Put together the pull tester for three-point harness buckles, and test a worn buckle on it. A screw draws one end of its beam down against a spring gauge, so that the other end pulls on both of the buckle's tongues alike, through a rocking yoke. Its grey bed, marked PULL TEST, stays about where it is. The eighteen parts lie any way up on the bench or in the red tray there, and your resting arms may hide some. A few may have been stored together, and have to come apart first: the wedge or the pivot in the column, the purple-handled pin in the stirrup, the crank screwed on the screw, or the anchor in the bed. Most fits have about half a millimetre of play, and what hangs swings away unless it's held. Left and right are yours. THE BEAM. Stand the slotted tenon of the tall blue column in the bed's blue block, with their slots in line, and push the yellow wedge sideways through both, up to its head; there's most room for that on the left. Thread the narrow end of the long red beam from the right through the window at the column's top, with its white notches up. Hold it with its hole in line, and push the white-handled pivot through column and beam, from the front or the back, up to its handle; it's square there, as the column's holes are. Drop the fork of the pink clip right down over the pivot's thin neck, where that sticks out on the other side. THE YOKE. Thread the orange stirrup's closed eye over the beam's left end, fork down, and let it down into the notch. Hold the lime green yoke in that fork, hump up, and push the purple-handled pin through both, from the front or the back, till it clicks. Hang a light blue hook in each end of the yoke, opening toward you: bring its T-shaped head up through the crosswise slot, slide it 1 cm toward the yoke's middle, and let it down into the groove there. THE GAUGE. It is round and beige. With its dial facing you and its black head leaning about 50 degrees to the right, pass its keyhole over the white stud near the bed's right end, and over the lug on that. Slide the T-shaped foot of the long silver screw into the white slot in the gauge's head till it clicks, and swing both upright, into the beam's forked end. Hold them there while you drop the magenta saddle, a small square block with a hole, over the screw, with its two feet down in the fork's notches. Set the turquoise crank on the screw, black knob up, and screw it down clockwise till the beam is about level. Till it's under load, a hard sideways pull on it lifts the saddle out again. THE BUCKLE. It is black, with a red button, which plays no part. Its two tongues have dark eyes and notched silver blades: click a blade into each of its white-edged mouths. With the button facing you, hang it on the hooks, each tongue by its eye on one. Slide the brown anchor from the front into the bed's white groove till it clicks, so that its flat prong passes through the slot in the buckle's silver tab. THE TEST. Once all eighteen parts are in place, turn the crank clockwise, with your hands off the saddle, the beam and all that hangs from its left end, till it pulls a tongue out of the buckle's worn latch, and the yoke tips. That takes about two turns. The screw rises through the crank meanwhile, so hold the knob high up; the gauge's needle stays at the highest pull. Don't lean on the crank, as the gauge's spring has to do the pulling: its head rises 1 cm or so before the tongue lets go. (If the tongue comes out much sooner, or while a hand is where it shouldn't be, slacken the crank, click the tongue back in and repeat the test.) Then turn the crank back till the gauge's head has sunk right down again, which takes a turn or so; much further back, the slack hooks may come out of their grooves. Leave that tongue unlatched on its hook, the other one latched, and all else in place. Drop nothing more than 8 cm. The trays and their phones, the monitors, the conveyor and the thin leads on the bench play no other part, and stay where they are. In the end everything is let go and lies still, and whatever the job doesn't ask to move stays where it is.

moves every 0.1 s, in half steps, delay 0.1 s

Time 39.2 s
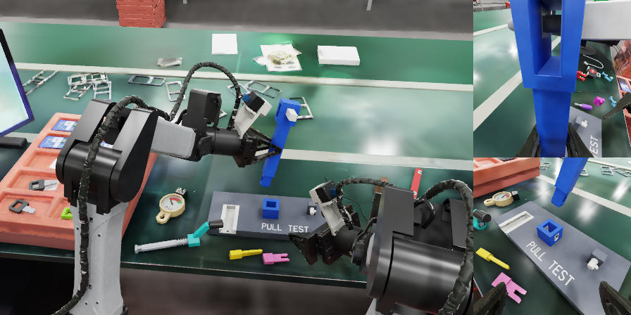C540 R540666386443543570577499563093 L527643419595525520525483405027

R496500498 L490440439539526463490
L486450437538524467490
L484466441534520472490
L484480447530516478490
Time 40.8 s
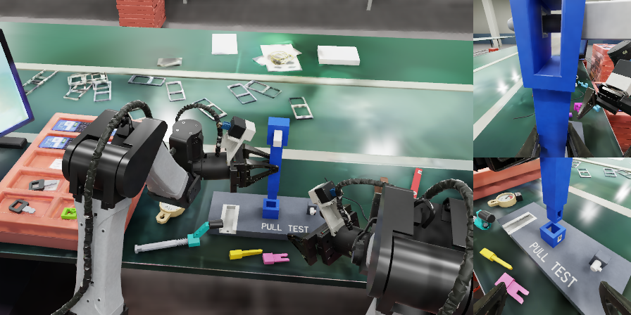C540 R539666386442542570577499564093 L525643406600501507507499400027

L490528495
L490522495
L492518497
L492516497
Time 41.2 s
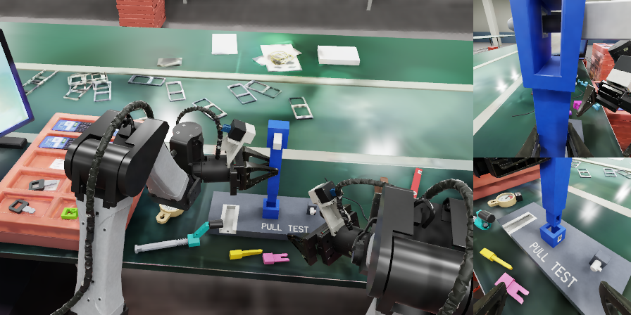C540 R539666386442542570577499564093 L525645406600501507507499400027

L492516497
L494508498
hold
hold
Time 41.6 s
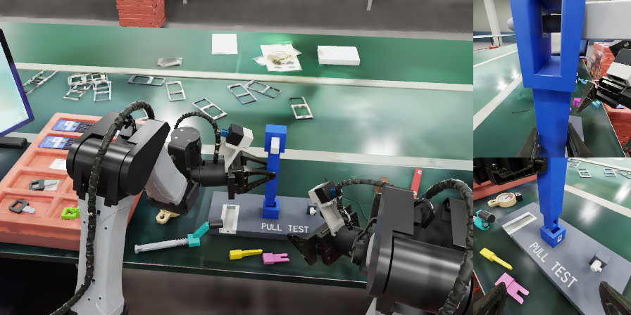C540 R539666386442542570577499564093 L524646405600501508508498400027

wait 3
L506504500
L510508499498502502490
L510508501
L508506501
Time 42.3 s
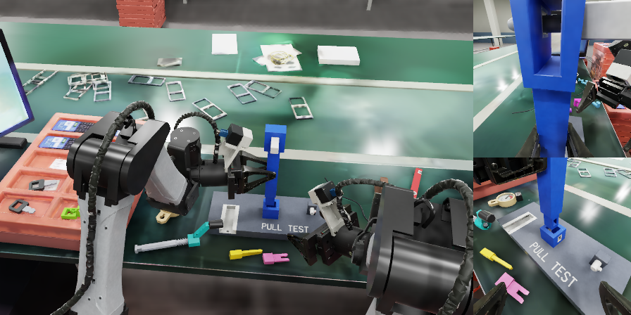C540 R539666386442542570577499564093 L524647405600501508508498400027

L508502501
L508502501
L508502501
L506502502
L506500502
L506500502
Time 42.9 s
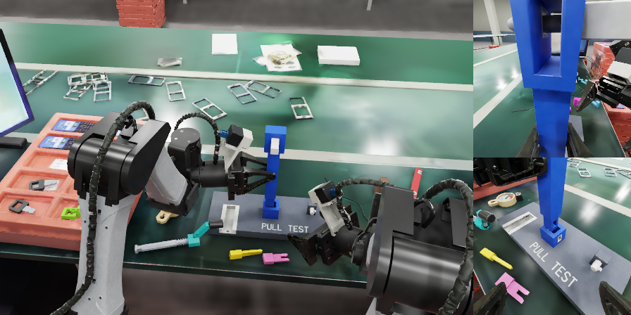C540 R539666386442542570577499564093 L524647405600502508508497400027

L504498502
L504498502
hold
hold
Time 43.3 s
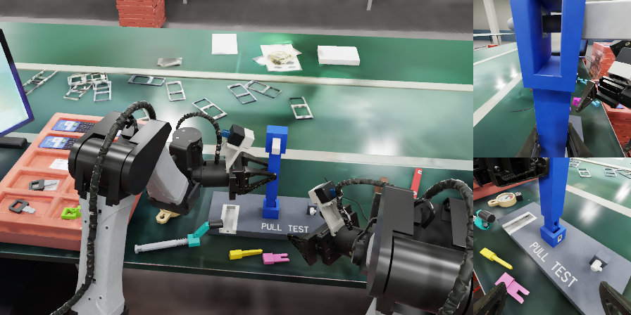C540 R539666386442542570577499564093 L525647406600502507507497400027

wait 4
L500500500
hold
hold
L502502500
L502502500
hold
L500500500
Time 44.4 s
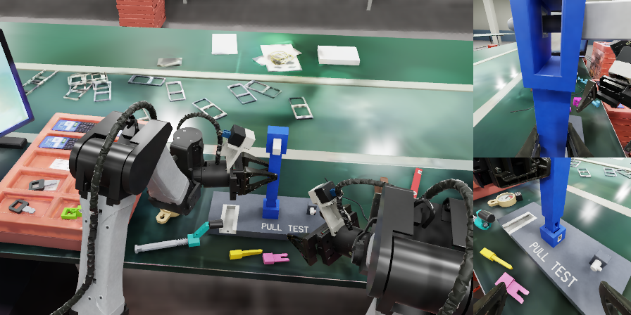C540 R539666386442542570577499564093 L525648406600502507507497400027

L500500498
hold
L496500500
L494502500
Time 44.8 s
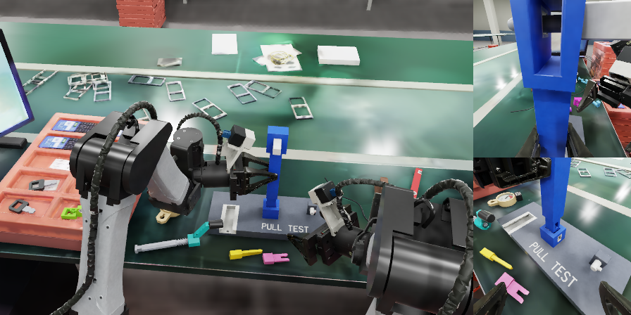C540 R539666386442542570577499564093 L525648406600502507507498400027

L494502502
L496504500
L496504500
L498502500
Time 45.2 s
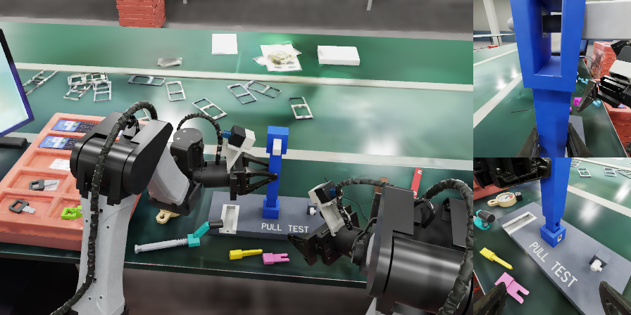C540 R539666386442542570577499564093 L525648406600502507507498400027

L500502500
hold
L502502498
L504500496
L502500498
L496502500
L496502502
L498504500502500498490
L500506498
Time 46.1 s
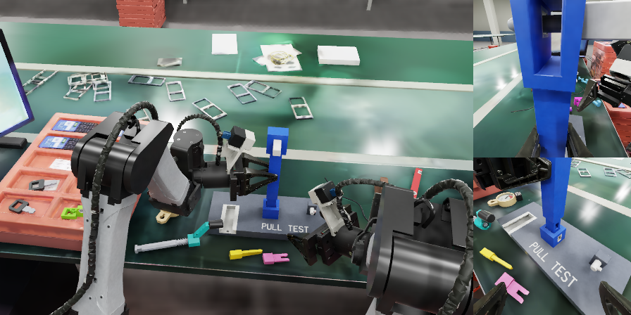C540 R539666386442542570577499564093 L525648406600502507507498400027

L500506498
L498504500
L498502500
hold
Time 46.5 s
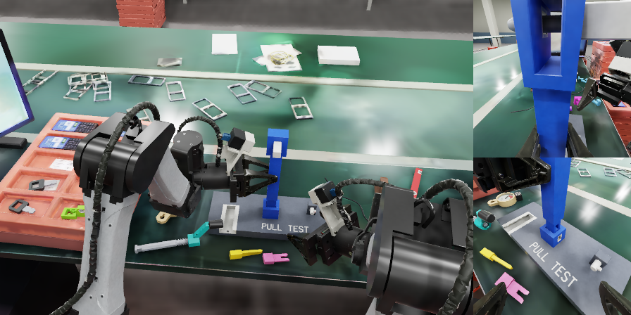C540 R539666386442542570577499564093 L525649406600501506506499400026

hold
L500514498496500502490
L500526496494500502490
L500530496494500502490
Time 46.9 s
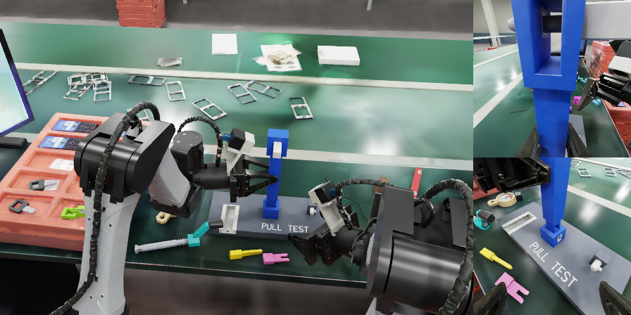C540 R539666386442542570577499564093 L525650405600501506506499400026

L498530496494500502490
L498524496
L498522496
L498526496494500502490
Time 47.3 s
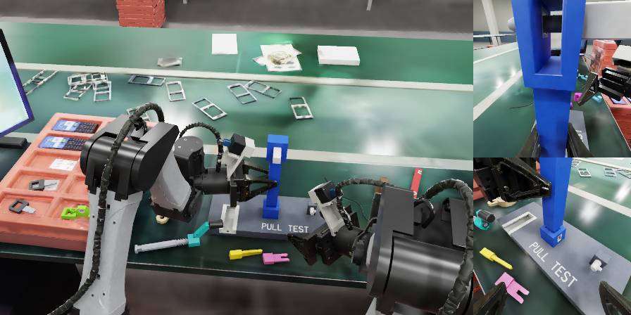C540 R539666386442542570577499564093 L525654406600501506506498400026

L498528496494500504490
L498524496492500503490
L498524494490500503490
L498526494490500503490
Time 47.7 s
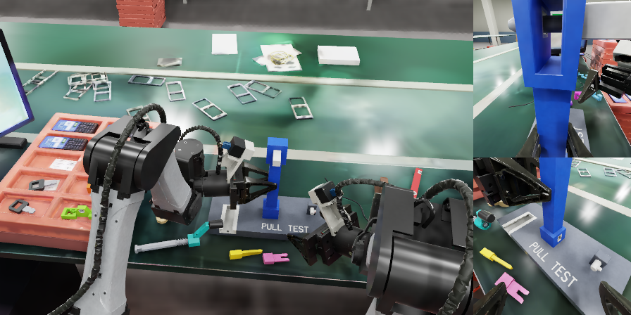C540 R539666386442542570577499564093 L525655406600501506506499400026

L498530494486500505490
L497536492483498507490
L497540492480498507490
L497542492480498507490
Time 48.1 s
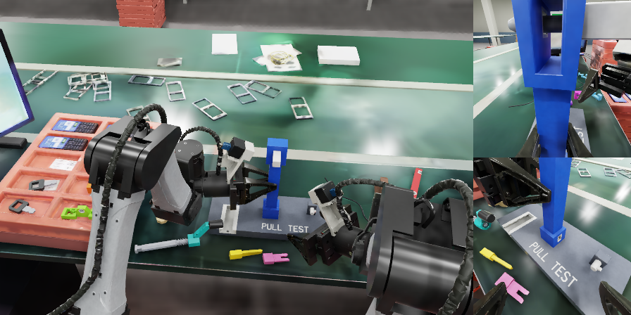C540 R539666386442542570577499564093 L525655405600501506506499400026

L497542492480498507490
L497542492479498509490
L497542492479498509490
L496542494477498508490
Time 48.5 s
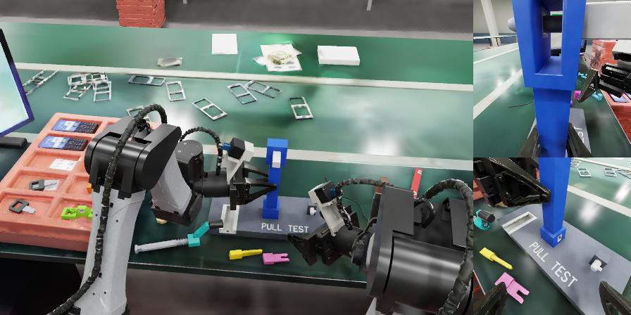C540 R539666386442542570577499564093 L525655405600501506506500400027

L496542494477498508490
L496540494477498508490
L496540494477498508490
L496540494479498509490
L498518496490500503490
L500498498502500500490
L500500498500500500523
L500500498498500500523
L500500500500500500520
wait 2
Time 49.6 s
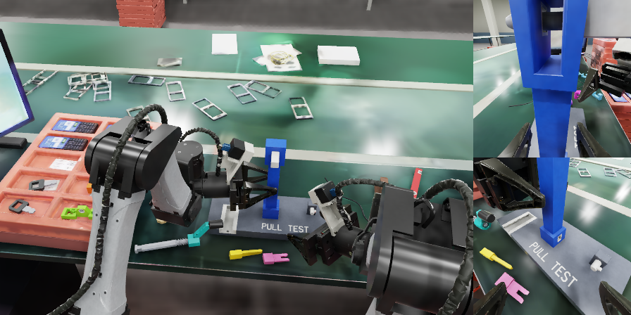C540 R539666386442542570577499564093 L525655405600501506506499400048

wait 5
R471498486494488504460 L488498499
R444498472488474505460 L476498500
R446496474488476505461 L476498498
R438486470492470499482 L460496497
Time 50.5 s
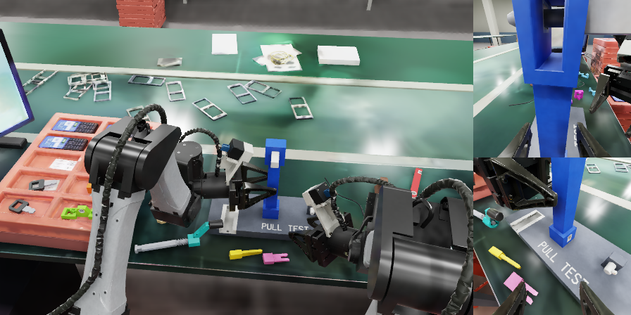C540 R533667383436545562571504571042 L523656406600501508508498400048

R430482465492466493490 L448494494
R436482468494468494500 L453492491
R440486466495470486500 L453488517496492502500
R444494462496472476500 L455486541488480503500
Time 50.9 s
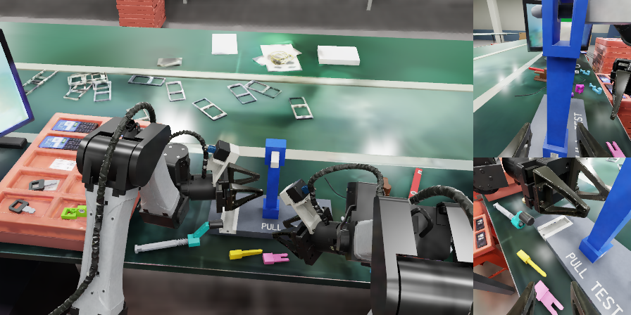C540 R523664380429549551559503581037 L516658407599502510510496401048

R458496469498478478500 L465486540488482503500
R472496476500482474500 L454478551488476503500
R481502479498486472500 L446474558490472503500
R477500478500484470500 L439468566490468503500
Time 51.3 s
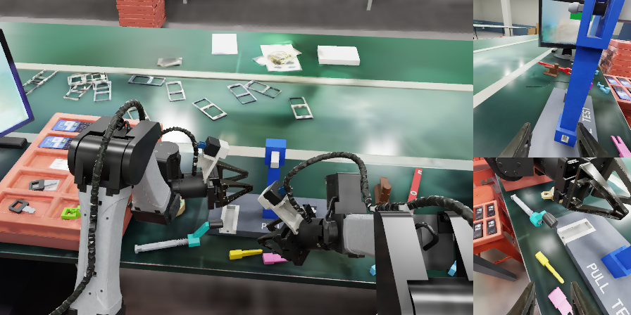C540 R515663375429559540547496588037 L508659414597506523523487404048

R483500481500484468500 L431462569494466504500
R491504485500486466500 L429460567494466504500
R495506486500488464500 L425462567492466503500
R501506488500492472500 L444466550496476502500
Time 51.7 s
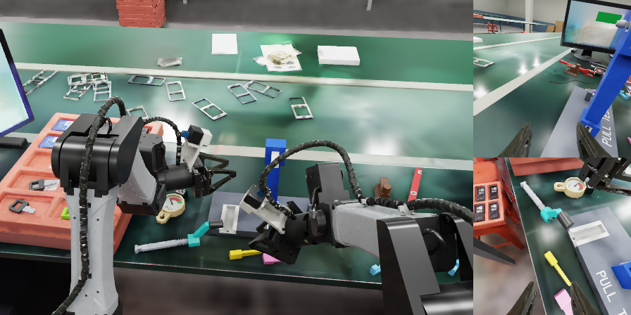C540 R512663374435567535538490592037 L499657422592509537538483409048

R507508490498494472500 L443464546496476502500
R509506493498492470500 L437464544496474504500
R504504494498490468500 L423458549494470504500
R504506494498492474500 L437456540498476502500
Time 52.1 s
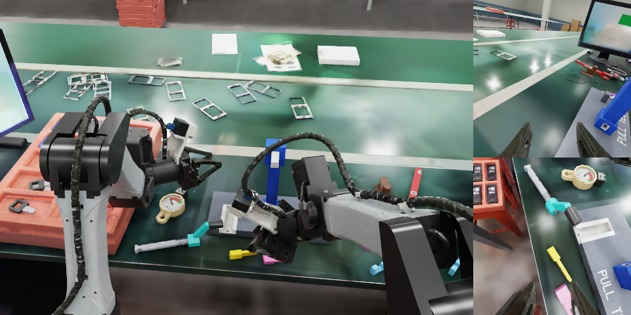C540 R511663373443576532532485594037 L489656429587513548550479416048

R509512493496492472500 L435456538500476502500
R511512493494492470500 L432460533498476502500
R508510497494490468500 L417456538496470504500
R510506497496494474500 L434454532500476502500
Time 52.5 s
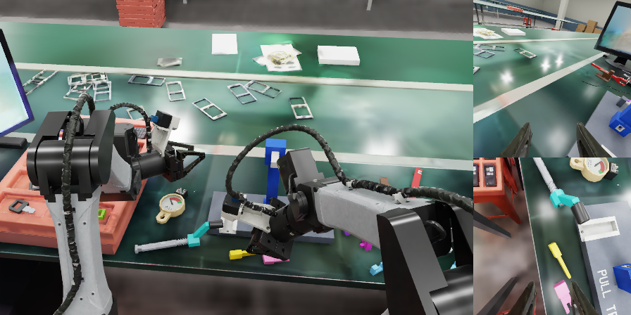C540 R511664373452583528525483595037 L478655433579517559561476424048

R512508497494492472500 L436444528506478502500
R512510495494490466500 L434438524510482503500
R508508499494488468500 L434436522510482503500
R508508499493486461500 L451440517512486503500
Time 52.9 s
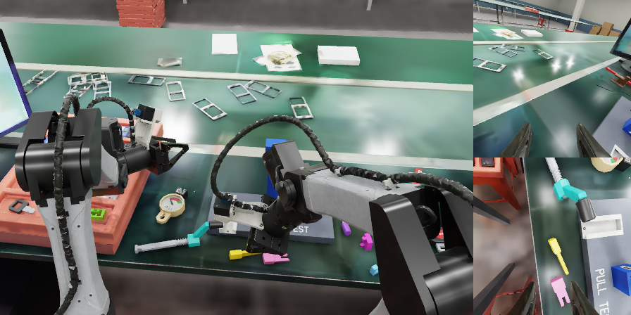C540 R510665374464590523516481597037 L467651437571518568570477432048

R512510499489484455500 L477450510510494503500
R510510503487482451500 L494460506508498501500
R510512501486480447500 L496464506508500501500
R510514499486480447500 L496462506508500501500
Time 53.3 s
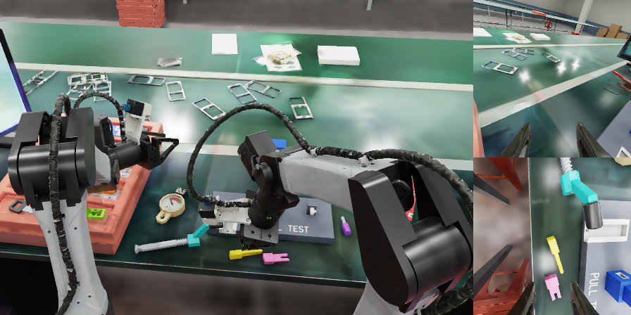C540 R508666376479596518504483598037 L466650438570518569571477433048

R510514497484478445500 L496462506508500501500
R502518498483478449500 L498464504508500501500
R498518500485478455500 L498472502506500500500
R504514494486484465500 L498488500
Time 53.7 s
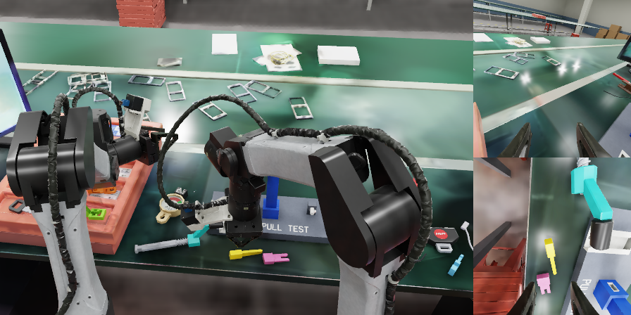C540 R504668379499599511489489599037 L466645438570515570571481433048

R509512491488488471500
R509510491490490475500 L498504500
R503512490489490479500 L500504500
R503512490491492483500
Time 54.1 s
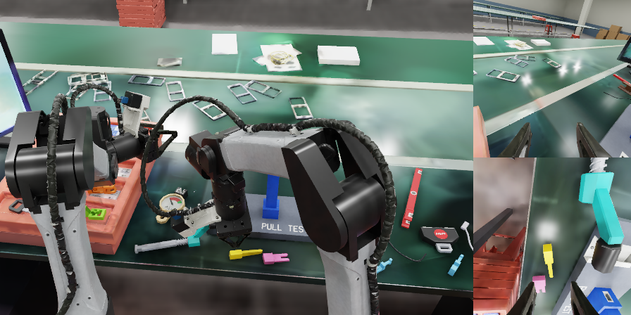C540 R502670380508599508483493598037 L465645438570515570572481433048

R505510488491494485500
R505508490491494487500
R503510492491494487500
R503510492493494487500
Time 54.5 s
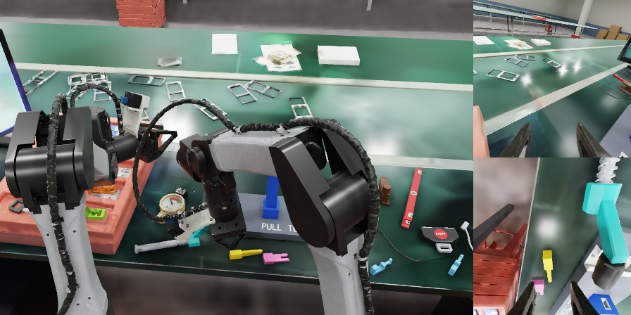C540 R500672380511599507480496598037 L465645438570515570572480433048

R507508488493496489500
R511504489493496491500
R513500489495498492500
R513500489495498492500
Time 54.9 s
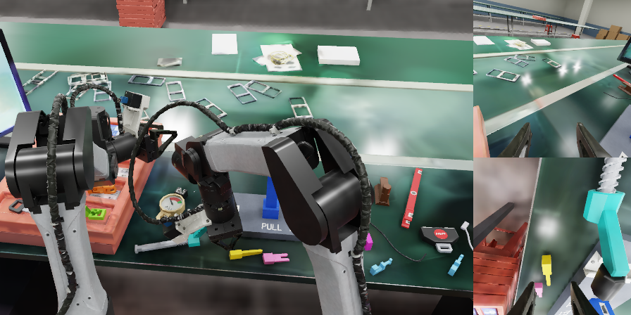C540 R499672380512599506479496598037 L465645438570515570571480433048

R515502489495498492500
R513502489495498492500
R511502491494498494500
R509500493496498496500
R504500496
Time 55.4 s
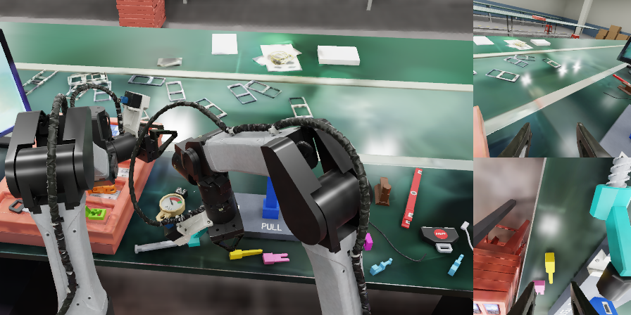C540 R501673379515599504478499598037 L465645438570515570571480433048

hold
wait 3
R499516508504500502500
R499532516506500504500
R499534516506500504500
